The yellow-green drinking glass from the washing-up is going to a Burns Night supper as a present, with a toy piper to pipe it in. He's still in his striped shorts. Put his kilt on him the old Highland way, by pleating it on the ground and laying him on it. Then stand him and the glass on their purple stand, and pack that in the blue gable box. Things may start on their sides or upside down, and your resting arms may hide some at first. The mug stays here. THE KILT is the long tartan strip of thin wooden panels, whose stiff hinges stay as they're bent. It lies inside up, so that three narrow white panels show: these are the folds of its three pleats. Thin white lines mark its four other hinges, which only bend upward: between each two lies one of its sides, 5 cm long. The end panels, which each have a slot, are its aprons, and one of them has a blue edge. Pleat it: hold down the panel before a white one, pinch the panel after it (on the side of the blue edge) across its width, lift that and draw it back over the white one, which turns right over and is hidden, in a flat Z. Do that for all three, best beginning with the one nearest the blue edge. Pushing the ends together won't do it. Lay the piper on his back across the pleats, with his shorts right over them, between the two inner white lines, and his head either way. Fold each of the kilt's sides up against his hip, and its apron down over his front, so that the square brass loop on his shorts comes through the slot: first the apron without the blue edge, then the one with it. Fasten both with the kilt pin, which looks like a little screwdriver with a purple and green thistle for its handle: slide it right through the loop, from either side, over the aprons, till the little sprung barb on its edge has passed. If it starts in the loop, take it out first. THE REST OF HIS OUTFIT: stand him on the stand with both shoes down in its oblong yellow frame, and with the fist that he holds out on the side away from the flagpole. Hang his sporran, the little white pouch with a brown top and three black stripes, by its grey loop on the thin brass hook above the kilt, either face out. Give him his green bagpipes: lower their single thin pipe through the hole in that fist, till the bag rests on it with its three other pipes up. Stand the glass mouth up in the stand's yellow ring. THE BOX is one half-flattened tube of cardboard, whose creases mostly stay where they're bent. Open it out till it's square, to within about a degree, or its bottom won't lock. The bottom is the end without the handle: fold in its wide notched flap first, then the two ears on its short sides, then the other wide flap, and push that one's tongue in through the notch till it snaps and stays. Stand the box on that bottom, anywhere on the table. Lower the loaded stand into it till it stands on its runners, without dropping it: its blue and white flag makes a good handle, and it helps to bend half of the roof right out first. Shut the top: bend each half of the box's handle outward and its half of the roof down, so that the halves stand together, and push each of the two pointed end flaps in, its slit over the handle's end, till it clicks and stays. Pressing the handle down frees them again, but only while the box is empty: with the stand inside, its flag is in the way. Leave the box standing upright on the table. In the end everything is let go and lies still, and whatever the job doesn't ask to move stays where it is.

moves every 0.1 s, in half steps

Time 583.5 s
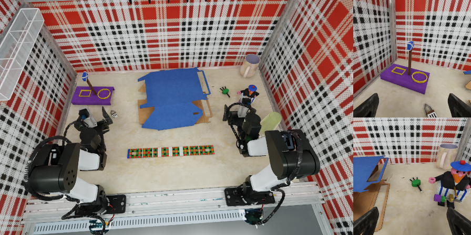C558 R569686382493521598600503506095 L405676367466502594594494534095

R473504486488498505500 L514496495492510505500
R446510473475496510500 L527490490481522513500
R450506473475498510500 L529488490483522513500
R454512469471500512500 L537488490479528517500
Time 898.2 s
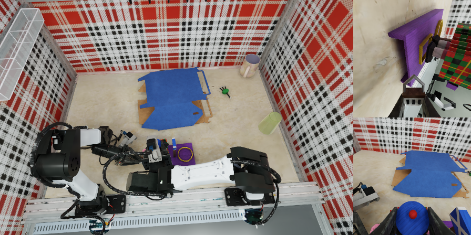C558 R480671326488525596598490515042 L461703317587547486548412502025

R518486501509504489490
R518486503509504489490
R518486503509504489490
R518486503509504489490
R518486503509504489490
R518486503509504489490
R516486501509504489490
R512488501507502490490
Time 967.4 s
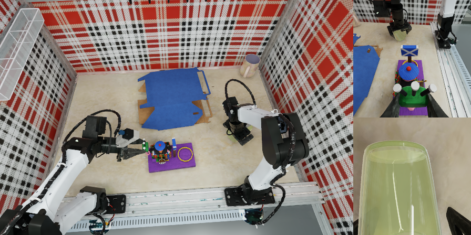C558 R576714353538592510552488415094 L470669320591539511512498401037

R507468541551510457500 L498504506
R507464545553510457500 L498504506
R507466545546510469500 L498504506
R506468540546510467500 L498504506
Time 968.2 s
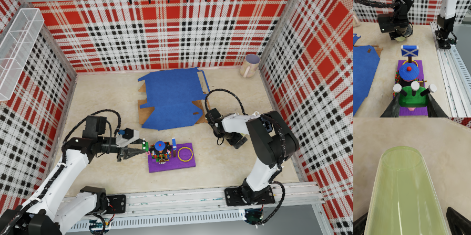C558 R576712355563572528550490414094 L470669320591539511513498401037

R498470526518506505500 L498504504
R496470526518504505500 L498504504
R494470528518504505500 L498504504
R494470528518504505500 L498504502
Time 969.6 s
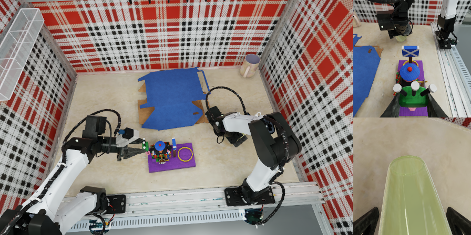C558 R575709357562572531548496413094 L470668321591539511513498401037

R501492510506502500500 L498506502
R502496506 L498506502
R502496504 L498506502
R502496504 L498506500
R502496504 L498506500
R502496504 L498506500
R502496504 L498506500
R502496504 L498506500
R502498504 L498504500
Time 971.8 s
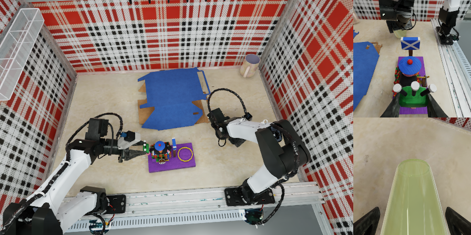C558 R574707358558570541557502418089 L470674321591540511512499401037

R493516490492492501484 L502496500
R493516490492494501484 L502496500
R493516490492494501484 L502494500
R493516490492494501486 L502494500
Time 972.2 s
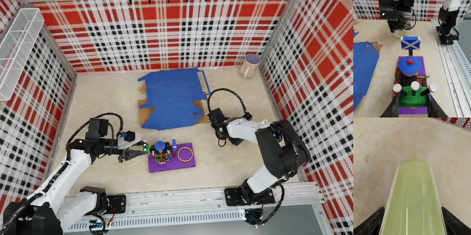C558 R574707358558570542557501418076 L470674321591540511512499401037

R493516490492494501492 L502494500
R493516490492494501492 L502494500
R497514490492496500492 L502494500500502498490
R501510490492498498490 L500492500500500500490
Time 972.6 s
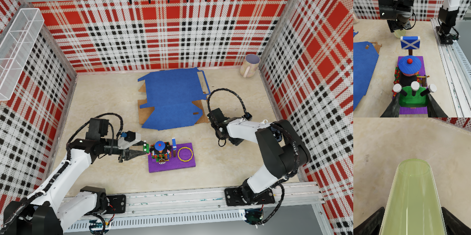C558 R574707358558570542558501418076 L470674321591540510512499401037

R501510490492498498490 L500492500
R501510490492498500490 L500492500
R501510490492498500490 L500492500
R501510490492498498490 L500492500
R499510490492498498490 L500492500
R501510490492498500490 L500492500
R501510490492498500490 L500492500
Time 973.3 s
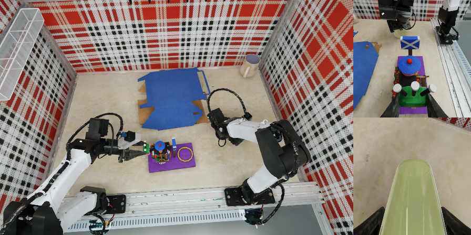C558 R574707358558570542558501418076 L470674321591540510512499401037

R501510490492498498490 L500492500
R499510490492498498490 L500494500
R499510490492498500490
R501510490492498498490
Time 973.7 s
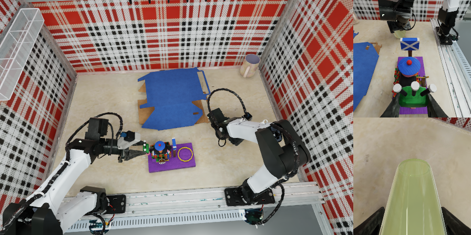C558 R574707358558570542558501418076 L470673321591540510512499401037

R501510490492498498490
R501510490492498498490
R501510490492498498490
R501510490492498500490
R501510490492498500490
R501508490492498500490
R502480498494498502490
R504450504
R501444508498498504490
R494440508497498514490
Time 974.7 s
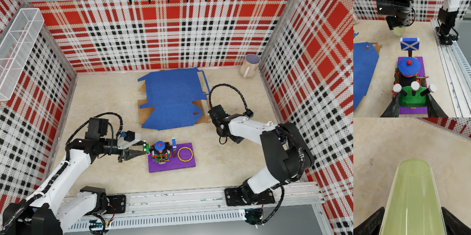C558 R574701358557571541558500419076 L470673321591540510512499401037

R490450495489498519490
R479458487478498529490
R469462482474498536490
R461466476469496542490
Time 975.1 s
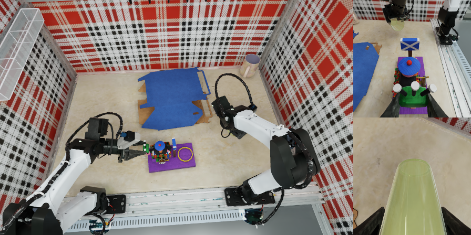C558 R572693358548580536558502418076 L470673321591540510512499401037

R460470469467496544490
R456476467465496546490
R454480465463496546490
R450482465463496546490
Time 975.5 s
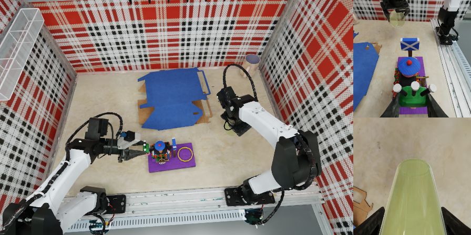C558 R567688356531592524557502418076 L470673321591540510512499401037

R446484465463496546490
R430486460463498548490
R417486453465500550490
R407486450465500550490
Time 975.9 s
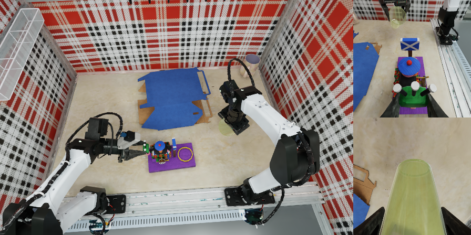C558 R559685352512599510558502418076 L470673321591540510512499401037

R403488448465500550490
R399490450465500550490
R399490448465502550490
R397486450465502550490
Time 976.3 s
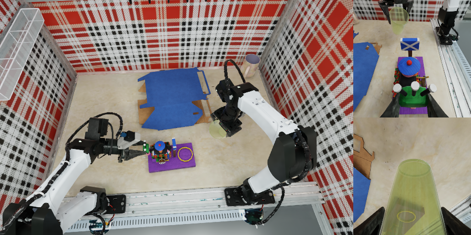C558 R547683346491600496558502419076 L470673321591540510512499401037

R397482452465504550490
R394488459467502552490 L500506502
R392494463469502554490 L500512502
R390498461473502550490 L500518502
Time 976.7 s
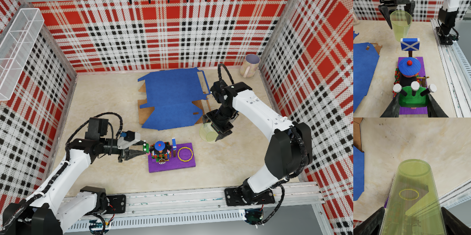C558 R534683340472595483558502418076 L470673321591540511512500401037

R386498459475502545490 L500526502
R414500467480504535490 L500526500
R416504467480504531490 L498532498496498500490
R420510467480506527490 L496532500
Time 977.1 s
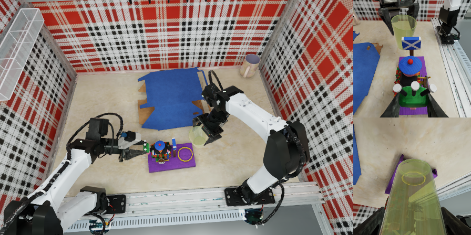C558 R522683336460589477558505418076 L470675322591540511512501401037

R428510471482506525490 L496532500
R430512470483504523490 L496530500498498500490
R439510478485504521490 L496530498502500500490
R445510481485504519490 L496530496
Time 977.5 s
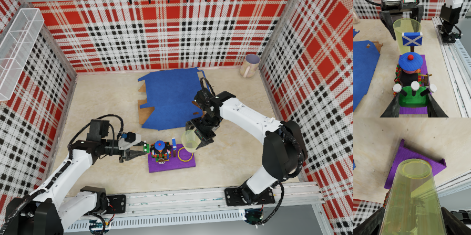C558 R514685332455586474557505418076 L470677322591540512512501401037

R451512481487502515490 L498526498
R459514483489502513490 L498520498
R465514484489502511490 L498518496
R473510486489502511490 L498518496
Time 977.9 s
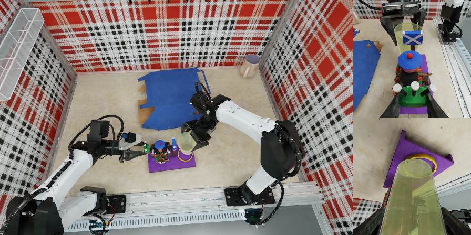C558 R510687331454585474556505418076 L470678322591540512512502401037

R477504489489502511490 L500520492496500500490
R481502491491502511490 L501520490494500500490
R485498483487500511490 L501520490492500500490
R489496477483498511490 L501518490494500502490
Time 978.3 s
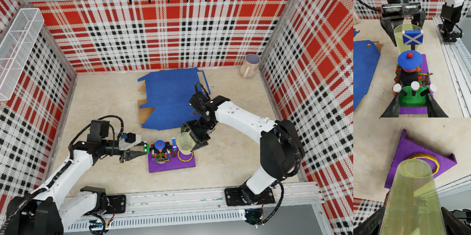C558 R510687331453584474555506417076 L470678322591540512512502401037

R492492471479498511490 L501518490494502500490
R492492473479498509490 L501518490494502500490
R492494475483498509490 L500518492494500500490
R489496481485498509490 L501516490
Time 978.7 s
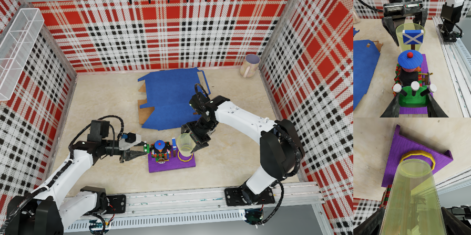C558 R510687329453583471555503417076 L470678322591540512513501401037

R489494485487498509490 L501516490
R489494485487498509490 L501516490
R487494485489498509490 L501516490
R487494487489498509490 L501516490
R487494487489498509490 L501516490
R489494487489500509490 L500512492
